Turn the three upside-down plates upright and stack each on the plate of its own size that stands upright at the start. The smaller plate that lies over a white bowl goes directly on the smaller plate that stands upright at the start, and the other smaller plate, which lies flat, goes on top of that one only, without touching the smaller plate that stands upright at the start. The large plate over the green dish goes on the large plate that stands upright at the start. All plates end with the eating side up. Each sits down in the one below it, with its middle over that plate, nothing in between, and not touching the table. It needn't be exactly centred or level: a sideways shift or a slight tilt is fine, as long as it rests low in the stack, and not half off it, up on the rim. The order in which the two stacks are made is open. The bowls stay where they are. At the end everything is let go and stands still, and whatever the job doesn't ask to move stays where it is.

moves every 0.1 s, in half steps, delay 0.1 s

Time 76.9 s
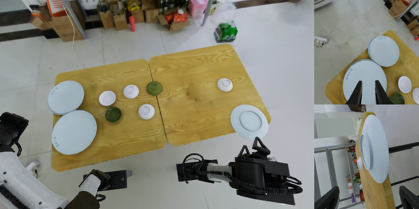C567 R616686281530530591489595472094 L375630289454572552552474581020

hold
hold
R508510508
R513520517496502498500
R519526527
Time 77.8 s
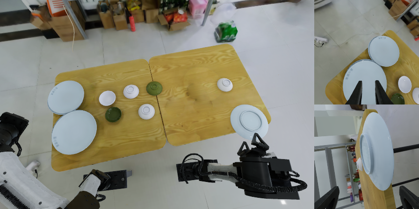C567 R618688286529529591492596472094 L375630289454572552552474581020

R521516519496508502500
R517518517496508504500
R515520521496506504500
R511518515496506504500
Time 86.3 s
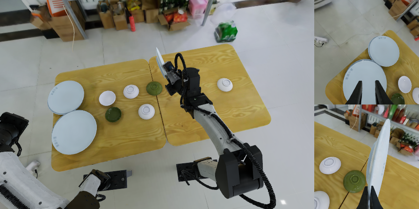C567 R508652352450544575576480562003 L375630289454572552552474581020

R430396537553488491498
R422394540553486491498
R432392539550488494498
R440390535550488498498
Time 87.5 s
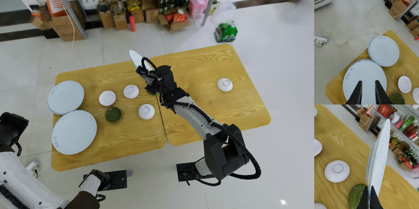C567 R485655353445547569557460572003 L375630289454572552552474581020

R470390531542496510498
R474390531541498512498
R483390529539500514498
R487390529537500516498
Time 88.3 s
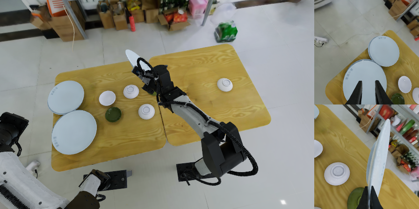C567 R482654354444545570554456572003 L375630289454572552552474581020

R493414522531502514498
R497434514523502511498
R500450508518502509498
R500462504512500507498
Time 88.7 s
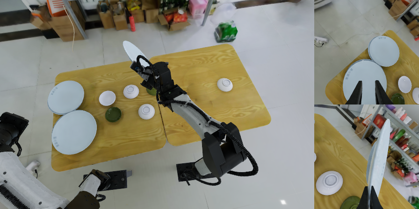C567 R480647357443536574556451567003 L375630289454572552552474581020

R500468500510500506498
R502476498506500504498
R502480498
R502488496
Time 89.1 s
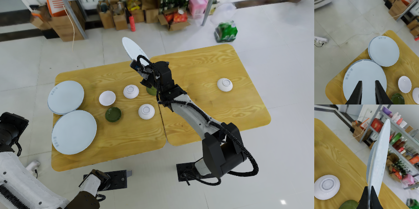C567 R480643358442532575557450565003 L375630289454572552552474581020

R502496498
hold
R502506500
R500506500
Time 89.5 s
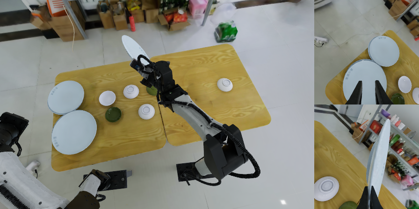C567 R480641358442530576557449564003 L375630289454572552552474581020

R500506498
R500506498
R500506498
R500506498
R500506498
R500506500
R500506500
R470508499502494494498
R440514495505490488498
R414516496509484482498
R418528498505486482498
R418552500503486476498
R422566502501488474498
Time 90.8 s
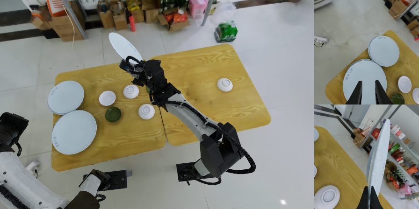C567 R469636355437526573551443565003 L375630289454572552552474581020

R416568506503488470498
R428562502501490474498
R428562496503488474498
R426564494505488472498
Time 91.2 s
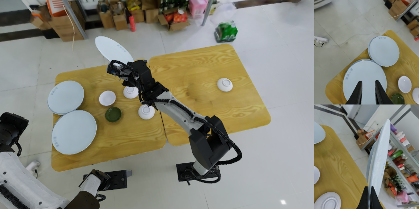C567 R457639355433528569541436565003 L375630289454572552552474581020

R414568496507486470498
R428570494503488472498
R426574490503486472498
R426576488503486470498
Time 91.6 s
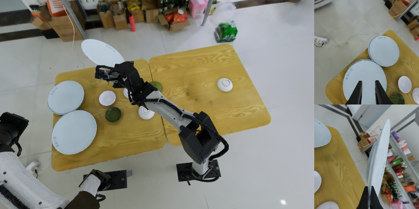C567 R446640354430528566532429563003 L375630289454572552552474581020

R416576490508484468498
R430574489505488472498
R429580482505486470498
R427584480508484468498
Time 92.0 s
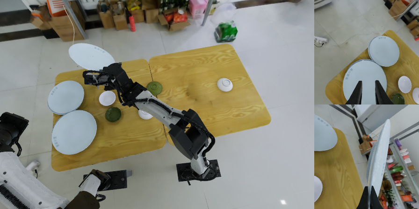C567 R434642351427529562520423560003 L375630289454572552552474581020

R417586482510482466498
R439582485505486472498
R437588481507484470498
R435590479510484468498
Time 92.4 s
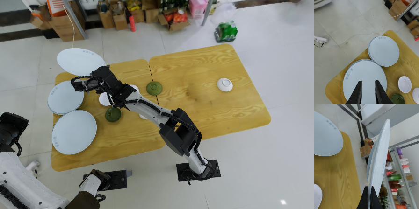C567 R423645348424531557508417555003 L375630289454572552552474581020

R425588478512482469498
R419594468514478467498
R418602462514474463498
R430600466512476465498
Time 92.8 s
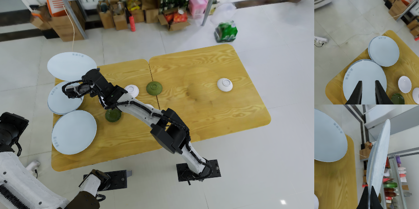C567 R412648345421532553496412547003 L375630289454572552552474581020

R432606467516474465498
R434612465518472463498
R445606469514476467498
R444614463512474469498
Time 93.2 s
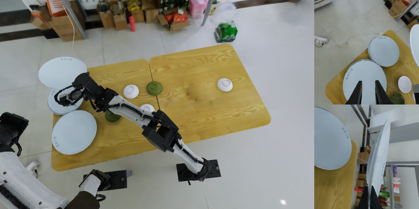C567 R402653341419533549483408535003 L375630289454572552552474581020

R444620459512474469498
R450612463509476472498
R458618466503482476498
R468618468497488480498
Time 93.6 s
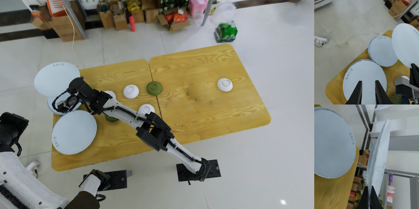C567 R394659338417535544473407524003 L375630289454572552552474581020

R473614475495492484498
R477606479495496486498
R479596483495496488498
R481584485495498490498
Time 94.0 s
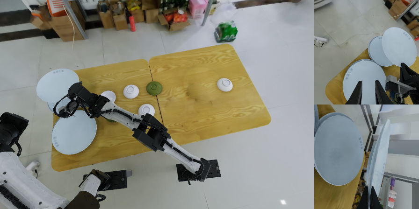C567 R391667335418539541468408523003 L375630289454572552552474581020

R483574487496498492498
R485574487496498492498
R483576487496498492498
R483578487496498494498
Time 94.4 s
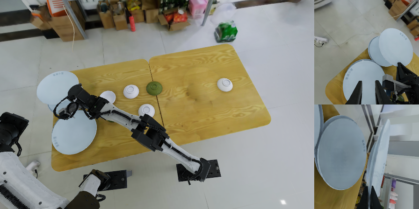C567 R390670334418540540467408523003 L375630289454572552552474581020

R485576487496500494498
R489570489496500494498
R490564492496500494498
R490562494496500494498
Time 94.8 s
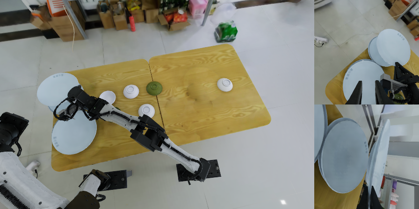C567 R389672333418540540466409523003 L375630289454572552552474581020

R492562496496500494498
R492562494496500494498
R494558494496500494498
R496540494496500494498
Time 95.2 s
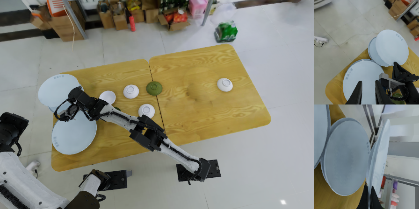C567 R388674333418541540466409523003 L375630289454572552552474581020

R498516496
R500496500
R500484502
R502484504
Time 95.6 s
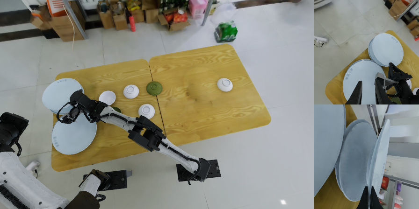C567 R388682332419544539463410524003 L375630289454572552552474581020

R502486504
R502490502
R502492502
R502492502
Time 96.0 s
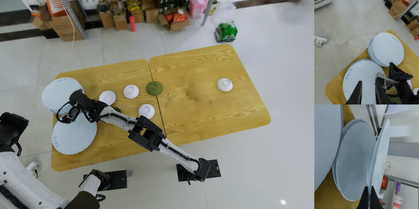C567 R387681332419543539463410524003 L375630289454572552552474581020

R502494502
R504498500
R504500500
hold
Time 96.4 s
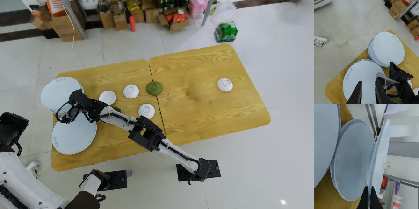C567 R387680332418543539464410524003 L375630289454572552552474581020

hold
hold
hold
hold
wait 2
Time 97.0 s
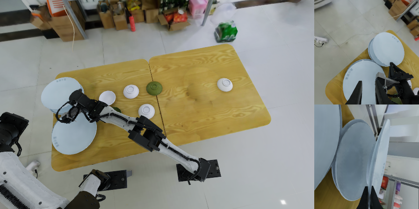C567 R387680332419544539463410524003 L375630289454572552552474581020

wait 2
R500512502504498496498
R498524504506496494498
R498526504508496492498
R496534504508494490498
R494540504508494490498
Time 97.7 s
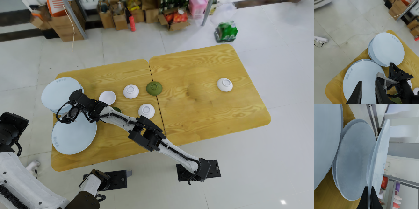C567 R387680332419544539462410523003 L375630289454572552552474581020

R494546504508494490498
R492554504506496490498
R494570502503496488498
R496578502501498488498
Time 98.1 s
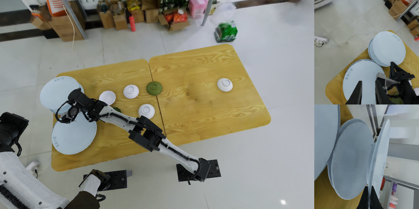C567 R387678333419543539462410519003 L375630289454572552552474581020

R500582502499498486498
R500576502501498488498
R500568502500498490498
R498560502500498492498
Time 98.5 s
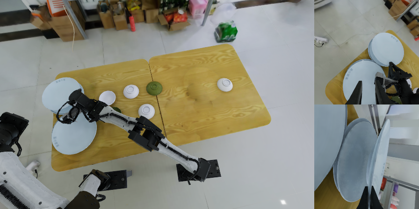C567 R387681333419545539460411519003 L375630289454572552552474581020

R498558502500498492498
R498556502500498492498
R498556500500498492498
R498554500500498492498
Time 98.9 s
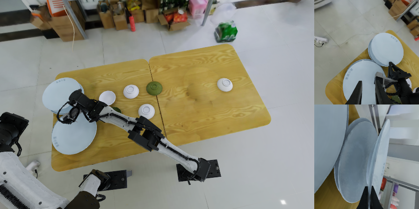C567 R387683333420545539459411519003 L375630289454572552552474581020

R500540500500498494498
R500516502
hold
R500504498
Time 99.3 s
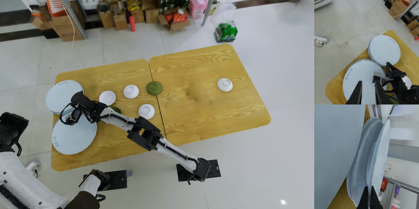C567 R387688333420547538456412518003 L375630289454572552552474581020

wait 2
R500504500496500496518
R500508498495500490518
R512512493491500482513
R529536483484500469500
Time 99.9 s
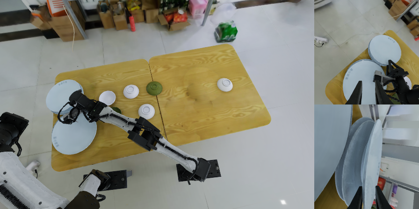C567 R385683334419544539459410517020 L375630289454572552552474581020

R551550474482500465500
R564546469482500465500
R578530460484500469500
R580472458491500482500
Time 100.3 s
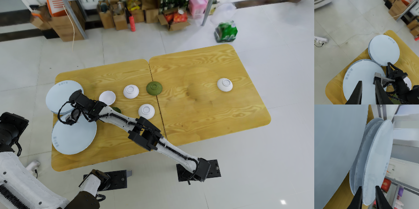C567 R388688332423553537451415521020 L375630289454572552552474581020

R570420463495500488500
R553396473496500494500
R558398471496500494500
R580424460491500486500
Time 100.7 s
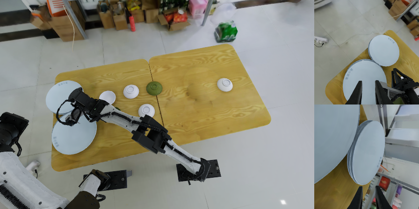C567 R395677328424554536450416521020 L375630289454572552552474581020

R599446451487500477500
R605452449487500475500
R586486458487502475500
R566520469487502475500
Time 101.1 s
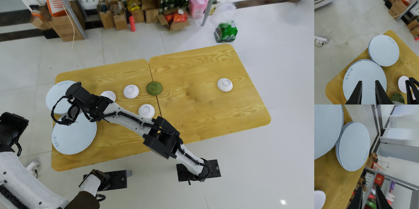C567 R404655324422550537454413519020 L375630289454572552552474581020

R549552478485500473500
R543576480483500471500
R543576480483500471500
R541572482485502473500
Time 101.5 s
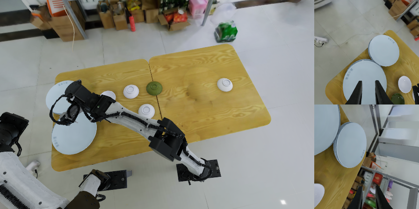C567 R406650323421549538455413519020 L375630289454572552552474581020

R537558484487502475500
R529532489491502484500
R520508493494500492500
R514500495496500496500
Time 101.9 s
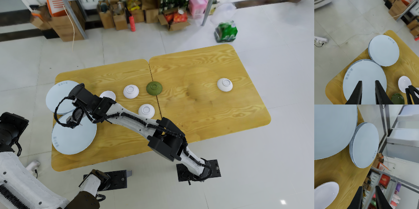C567 R410659321427559535446419523020 L375630289454572552552474581020

R508500498
R504500502
R502504502
R500504502
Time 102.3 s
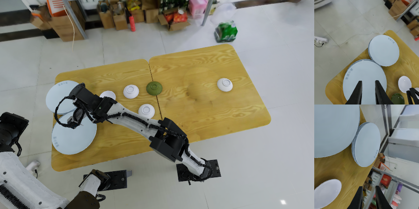C567 R411658320428560534445420524020 L375630289454572552552474581020

hold
hold
hold
hold
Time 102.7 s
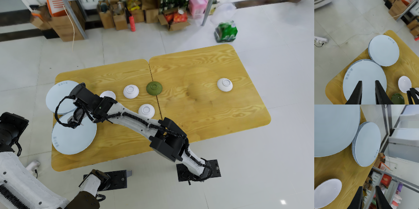C567 R411659320428560534445420524020 L375630289454572552552474581020

hold
hold
hold
hold
